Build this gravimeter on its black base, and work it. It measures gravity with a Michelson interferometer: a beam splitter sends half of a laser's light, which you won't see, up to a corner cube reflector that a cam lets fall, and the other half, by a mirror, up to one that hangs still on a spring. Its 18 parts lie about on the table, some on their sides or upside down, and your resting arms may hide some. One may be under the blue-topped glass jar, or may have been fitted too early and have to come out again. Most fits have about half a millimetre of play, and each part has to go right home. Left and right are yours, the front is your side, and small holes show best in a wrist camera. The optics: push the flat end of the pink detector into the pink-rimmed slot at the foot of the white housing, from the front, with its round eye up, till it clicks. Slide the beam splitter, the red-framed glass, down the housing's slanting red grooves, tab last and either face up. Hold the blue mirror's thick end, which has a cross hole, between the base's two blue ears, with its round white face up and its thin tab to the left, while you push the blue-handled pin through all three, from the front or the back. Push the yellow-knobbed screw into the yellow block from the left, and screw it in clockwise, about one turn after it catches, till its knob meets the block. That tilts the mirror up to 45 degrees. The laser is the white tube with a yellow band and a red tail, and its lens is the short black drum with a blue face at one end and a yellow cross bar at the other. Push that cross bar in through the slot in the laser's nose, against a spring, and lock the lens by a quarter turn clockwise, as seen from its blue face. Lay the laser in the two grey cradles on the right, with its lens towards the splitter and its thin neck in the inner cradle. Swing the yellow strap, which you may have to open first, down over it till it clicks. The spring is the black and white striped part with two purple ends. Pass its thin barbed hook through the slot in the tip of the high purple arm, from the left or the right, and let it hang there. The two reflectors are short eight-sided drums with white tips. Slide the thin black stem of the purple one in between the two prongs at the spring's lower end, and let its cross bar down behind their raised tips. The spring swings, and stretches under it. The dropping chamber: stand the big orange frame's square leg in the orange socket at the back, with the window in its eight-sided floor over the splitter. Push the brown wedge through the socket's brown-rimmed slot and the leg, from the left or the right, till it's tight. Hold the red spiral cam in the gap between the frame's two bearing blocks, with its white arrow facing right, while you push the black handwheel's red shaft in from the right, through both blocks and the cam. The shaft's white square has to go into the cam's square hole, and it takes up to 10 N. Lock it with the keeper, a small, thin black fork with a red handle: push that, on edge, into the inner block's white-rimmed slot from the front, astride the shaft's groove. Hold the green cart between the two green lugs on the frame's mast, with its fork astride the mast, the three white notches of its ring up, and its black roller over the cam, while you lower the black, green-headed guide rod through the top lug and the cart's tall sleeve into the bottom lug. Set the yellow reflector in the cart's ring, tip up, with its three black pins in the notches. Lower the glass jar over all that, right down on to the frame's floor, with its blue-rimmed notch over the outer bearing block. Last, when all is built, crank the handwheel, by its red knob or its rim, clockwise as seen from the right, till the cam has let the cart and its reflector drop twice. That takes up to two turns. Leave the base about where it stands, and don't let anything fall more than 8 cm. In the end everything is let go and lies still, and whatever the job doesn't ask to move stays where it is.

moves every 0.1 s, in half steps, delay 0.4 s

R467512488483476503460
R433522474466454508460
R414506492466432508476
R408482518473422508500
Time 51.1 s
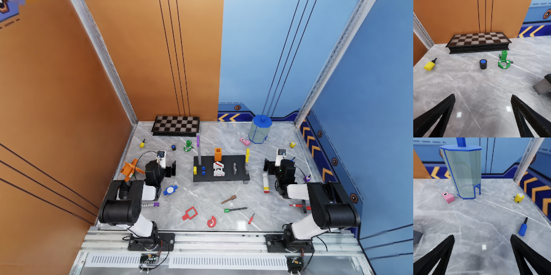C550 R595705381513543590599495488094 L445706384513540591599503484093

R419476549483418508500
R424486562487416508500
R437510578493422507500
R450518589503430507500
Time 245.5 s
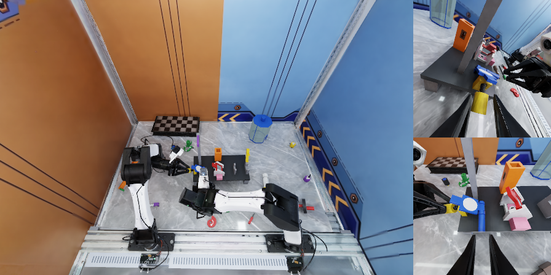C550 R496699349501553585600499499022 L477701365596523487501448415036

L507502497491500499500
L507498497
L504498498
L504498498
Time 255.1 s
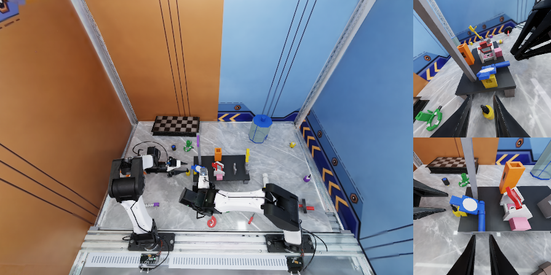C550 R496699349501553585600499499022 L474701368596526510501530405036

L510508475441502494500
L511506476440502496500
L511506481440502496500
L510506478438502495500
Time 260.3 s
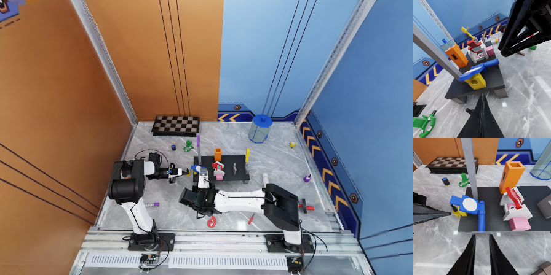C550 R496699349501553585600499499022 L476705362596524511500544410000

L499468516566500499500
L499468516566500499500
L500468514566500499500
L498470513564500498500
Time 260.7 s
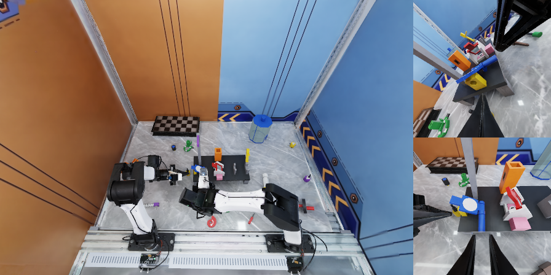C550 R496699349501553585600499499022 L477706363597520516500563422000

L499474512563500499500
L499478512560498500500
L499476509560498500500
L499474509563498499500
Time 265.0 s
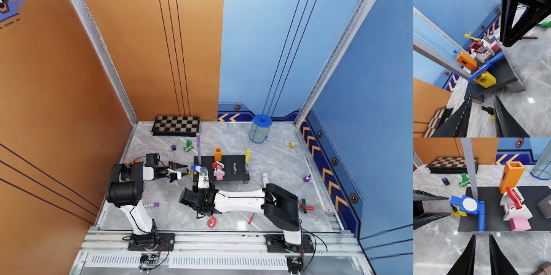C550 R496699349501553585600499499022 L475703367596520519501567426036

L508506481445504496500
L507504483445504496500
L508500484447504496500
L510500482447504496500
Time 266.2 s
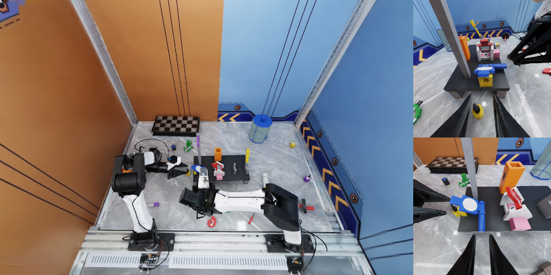C550 R496699349501553585600499499022 L475703367596528503501507400036

L510492482440502496500
L510492482440502496500
L510490482440502496500
L511490483440502496500
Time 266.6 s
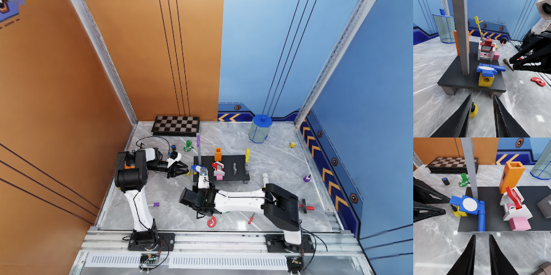C550 R496699349501553585600499499022 L474703367596527497502484401036

L511490483440502496500
L511492483452502496500
L510494482466504496500
L511496483475504498500
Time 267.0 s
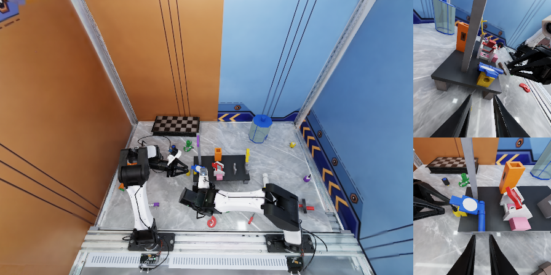C550 R496699349501553585600499499022 L474703366596525491502462408036

L511494488482504498500
L511492491488502497500
L510492492489502498500
L509494494492502497500
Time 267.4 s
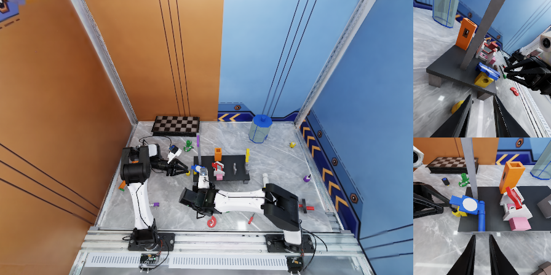C550 R496699349501553585600499499022 L474702366597523487502446416036

L505496496494500498500
L503496499
hold
hold
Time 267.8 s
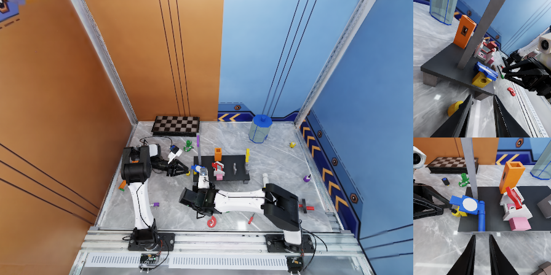C550 R496699349501553585600499499022 L475702365596522485501443418036

L499498502499498497494
L496498502499498497494
L499498502499498497488
L504498501501500498488
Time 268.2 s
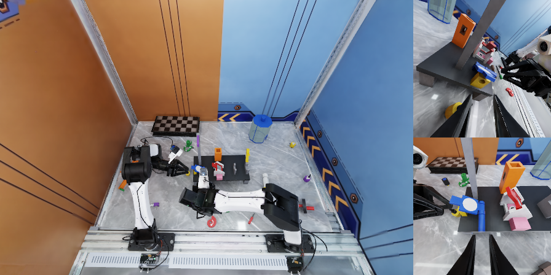C550 R496699349501553585600499499022 L475702364596522484500441419036

L506498502511500498488
L506498502523500498489
L503498502534500499491
L501496503546500500493
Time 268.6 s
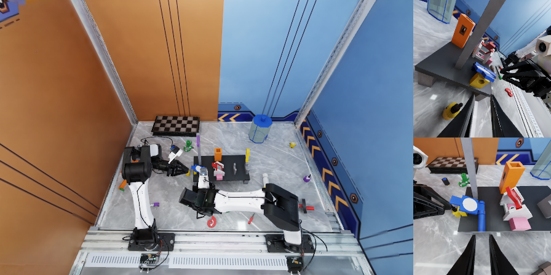C550 R496699349501553585600499499022 L476702364597521484500440420024

L500488507556500499495
L501484510563498499500
L498486513563498499500
L497488515563498499500
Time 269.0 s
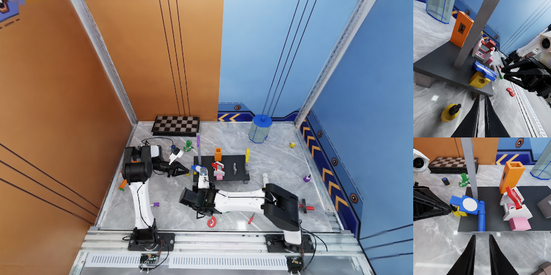C550 R496699349501553585600499499022 L476703363597521485499444417006

L495488518563498499500
L496488517563498499500
L497486515564498498500
L499486516564498498500
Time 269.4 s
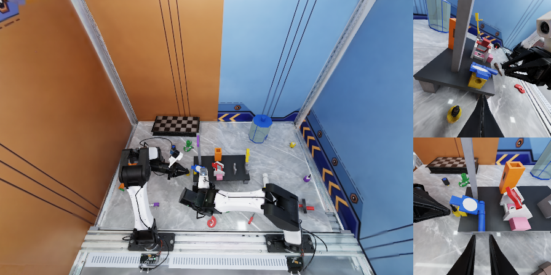C550 R496699349501553585600499499022 L476703362597524490499463407000

L498484518564498498500
L498484521566498499500
L498482521566498499500
L498482521566498499500
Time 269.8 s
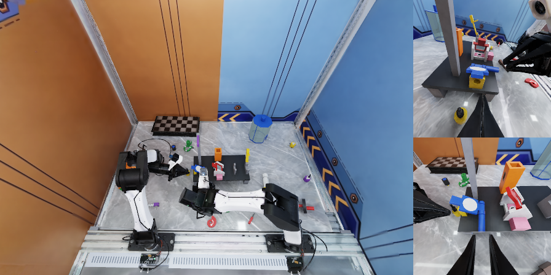C550 R496699349501553585600499499022 L477704362596526495499485401000

L497480522565498496500
L497480522565498496500
L498478521567498497500
L498476521567498497500
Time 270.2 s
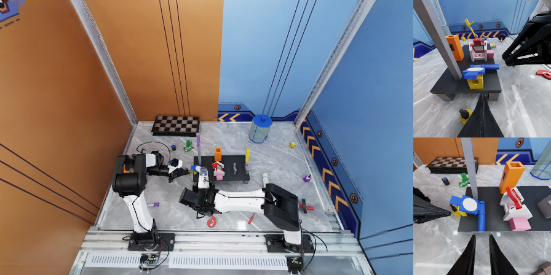C550 R496699349501553585600499499022 L477704362596527501499509400000

L497472522567498497500
L496472524567500497500
L497472522566500499500
L498472521566500499500
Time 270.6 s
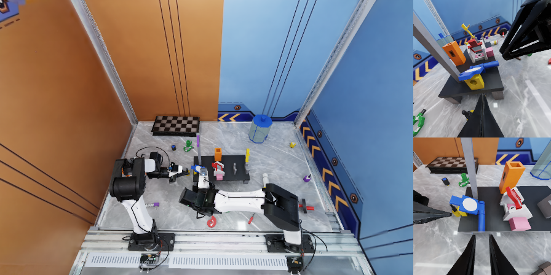C550 R496699349501553585600499499022 L477705362596525508499532405000

L498472518567500497500
L498468518567500497500
L498466518569500498500
L498466518569500498500
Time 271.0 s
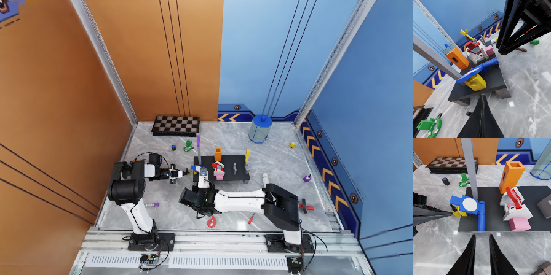C550 R496699349501553585600499499022 L477706362597523513499553415000

L498464518569500498500
L498466518569500498500
L498470518566500499500
L497476515563498499500
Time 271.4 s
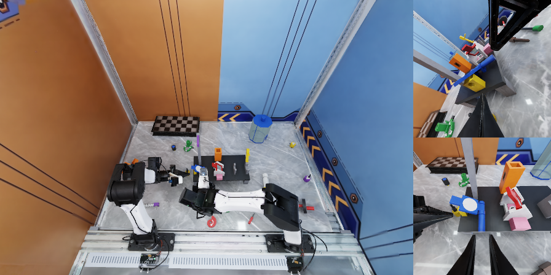C550 R496699349501553585600499499022 L477706362597519518499570429000

L499476512563498499500
L502472508566500499500
L499470509565500500536
L496466509565498500536
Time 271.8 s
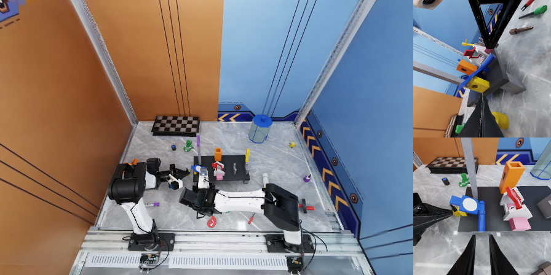C550 R496699349501553585600499499022 L477705363597513521500586449000

L491466510545496501521
L486470510526494501500
L486472510512494501500
L487476508510494499500
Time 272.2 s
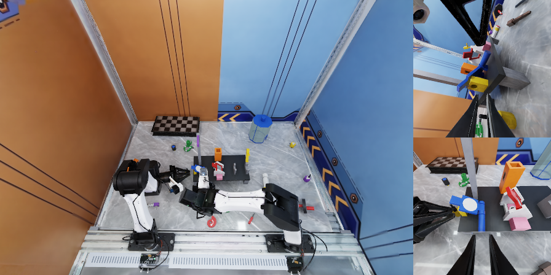C550 R496699349501553585600499499022 L477706364597507524500595469025

L489474509512494501500
L489474509513494502500
L489474509513494502500
L489474509514494500500
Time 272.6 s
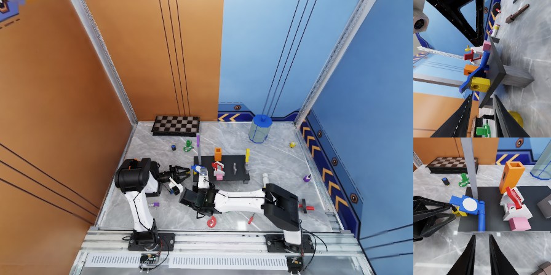C550 R496699349501553585600499499022 L477705365597506524500597476035

L492480509512494501500
L495490504507496500500
L498494503
L498496503
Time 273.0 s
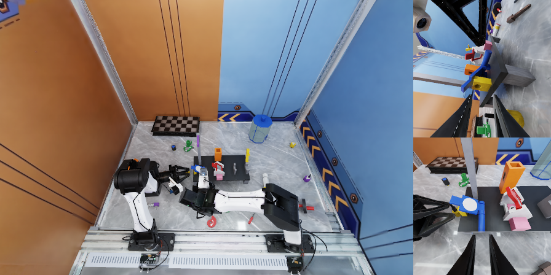C550 R496699349501553585600499499022 L477704365597505525500597477035

L499498504
hold
hold
hold
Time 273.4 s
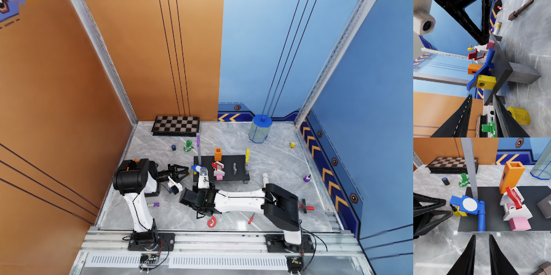C550 R496699349501553585600499499022 L476702365597504526501598481035

hold
hold
hold
L501500498486502500500
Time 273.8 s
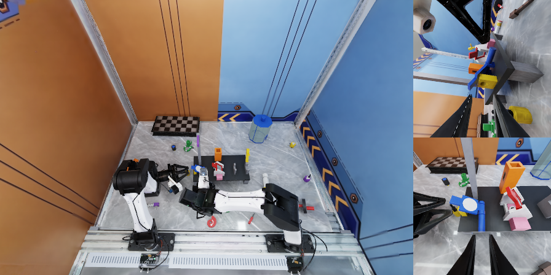C550 R496699349501553585600499499022 L476702366596504527501598482035

L501500498473502501500
L501500498461502500500
L500506500457502500500
L503516499450502500500
L505520496445502499500
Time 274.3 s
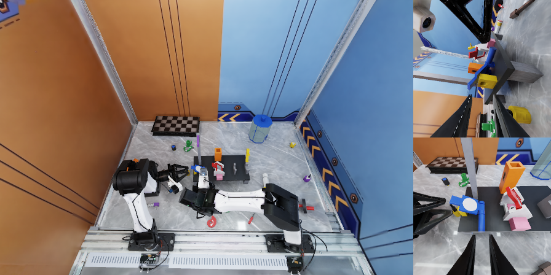C550 R496699349501553585600499499022 L476702366596505527501598479035

L504516493445502499500
L506512492448504499500
L506510492448504499500
L506508492448504499500
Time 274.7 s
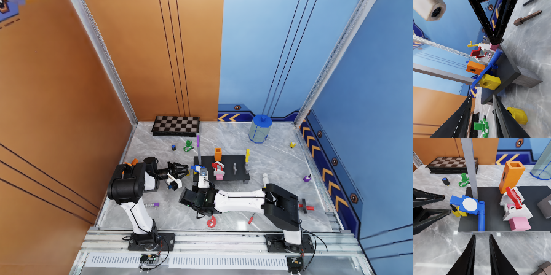C550 R496699349501553585600499499022 L476701366596510525501592461035

L505506489448504499500
L505504489448504499500
L505504486448504499500
L505504486448504499500
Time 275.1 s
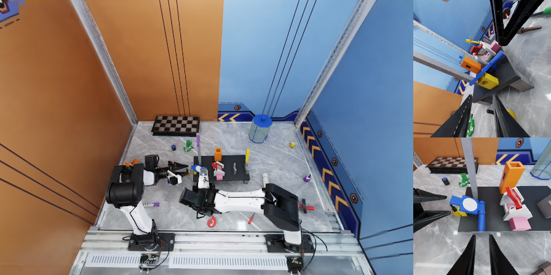C550 R496699349501553585600499499022 L476702367596516523501580440035

L506506484446504497500
L506508484445504496500
L507512483442504497500
L507514483442502497500
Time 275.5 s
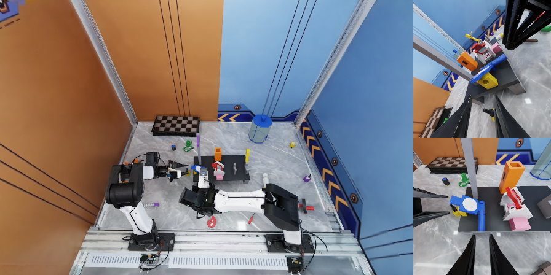C550 R496699349501553585600499499022 L475701367596521518501565424035

L507512483442502497500
L506510484442502497500
L506508487440502496500
L507508486440502496500
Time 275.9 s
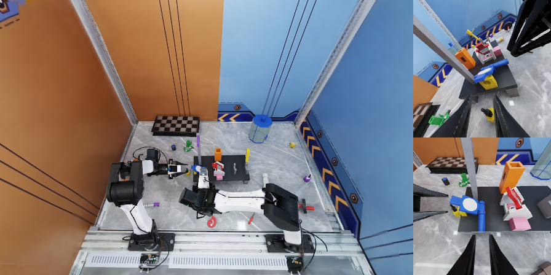C550 R496699349501553585600499499022 L475701367596524514501547412035

L507508483438502495500
L507506483438502495500
L508504484438502495500
L510502482438502495500
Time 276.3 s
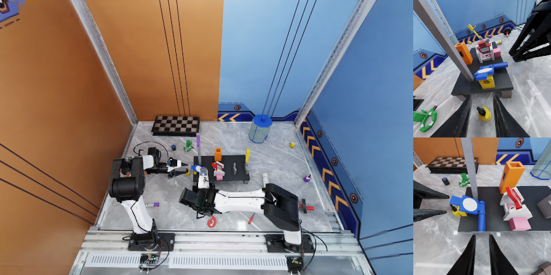C550 R496699349501553585600499499022 L475701367596527508501526403035

L510502482438502495500
L510502482438502495500
L510502482438502495500
L510500482438502495500
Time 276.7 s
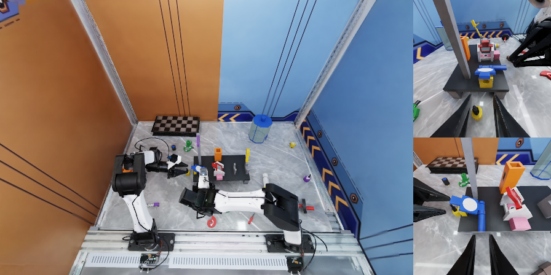C550 R496699349501553585600499499022 L475702367596528502501502400035

L510498482437502496500
L508498484437502496500
L508498484437502496500
L510498485436502495500
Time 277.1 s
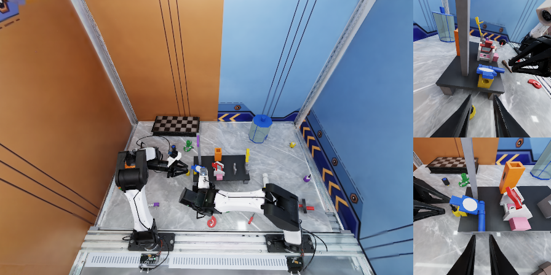C550 R496699349501553585600499499022 L475702366596527496502479402035

L511498483450502495500
L510496485465502495500
L510494485476502496500
L509496490481502497500
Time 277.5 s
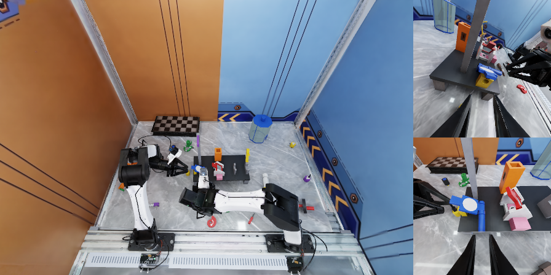C550 R496699349501553585600499499022 L475702366596525490502457410035

L508498491483502496500
L509498494483502496500
L507500493488502497500
L506498494492500497500
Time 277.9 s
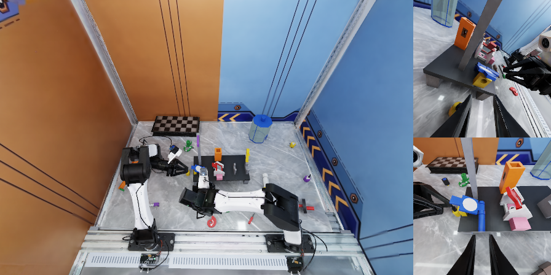C550 R496699349501553585600499499022 L475702365596523487501447415035

L502496497
L500496500
hold
hold
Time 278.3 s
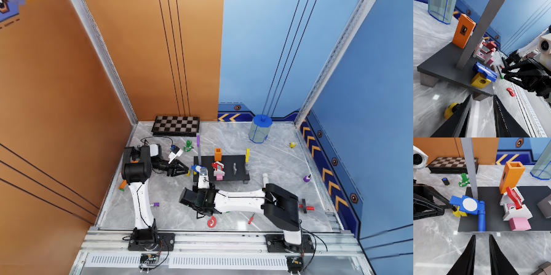C550 R496699349501553585600499499022 L476702364596522485500442419035

hold
hold
hold
hold
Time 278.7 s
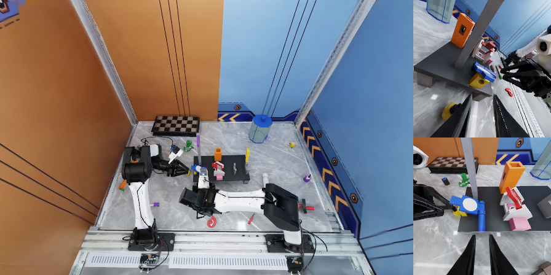C550 R496699349501553585600499499022 L476702364596521484500441419036

hold
L497500501500500500494
L493500503500498500494
L499498502500500500488
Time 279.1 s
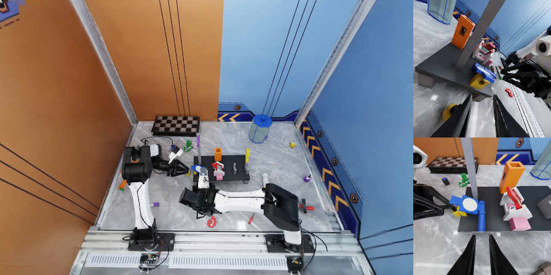C550 R496699349501553585600499499022 L476702364597521485500441419036

L506498499500502500488
L507498500510502499488
L504498501518500498489
L504498501532500500491
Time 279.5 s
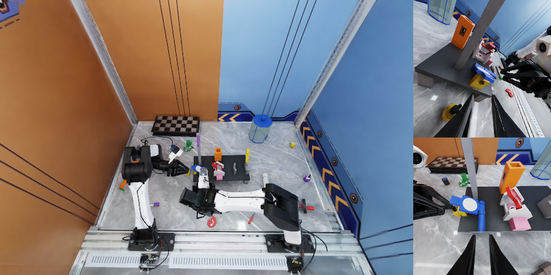C550 R496699349501553585600499499022 L476702364597520485500441419028

L503494502543500500493
L503486507555500501495
L504482512560500500500
L502486516560500500500
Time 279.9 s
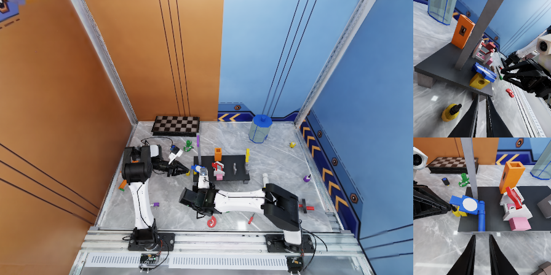C550 R496699349501553585600499499022 L476702363597520485500442418010

L499490516560500500500
L499490516559500501500
L500488514560500500500
L500486517562498501500
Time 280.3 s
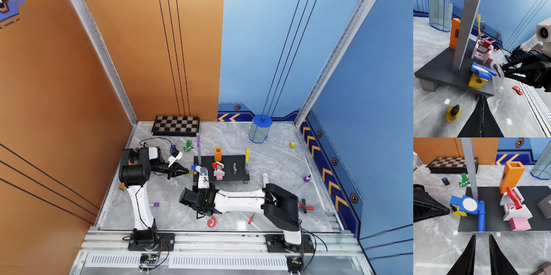C550 R496699349501553585600499499022 L476703362597522490500459409000

L499486519562498501500
L499486519562498501500
L499484523562498501500
L500484522560498500500
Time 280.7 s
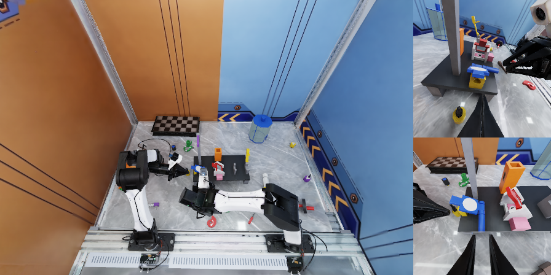C550 R496699349501553585600499499022 L476703362597524495500480402000

L502482523562498498500
L500480524562500498500
L500480524562500498500
L499478523562500498500
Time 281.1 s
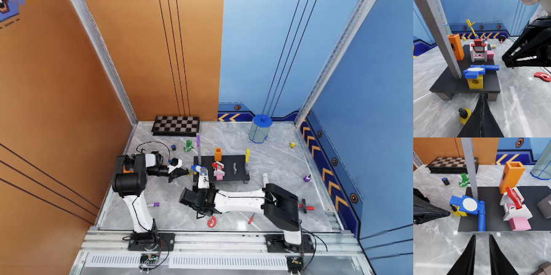C550 R496699349501553585600499499022 L476704362597526501500505400000

L499478519563500499500
L500476522563500499500
L500474524566500499500
L500474524566500499500
